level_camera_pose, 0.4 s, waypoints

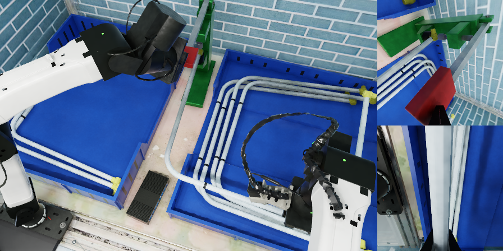R 220 642 158, -1 100 -3, 35 3 94, 13. L -21 498 503, 40 63 67, 37 -78 50, 0. Camera 800, -1 85 52, 100 1 0
R555660290499600497535503594013 L495624376540563567537422550000

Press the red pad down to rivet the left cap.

R555660289500600498535502594000 L495634375535571561543430557000
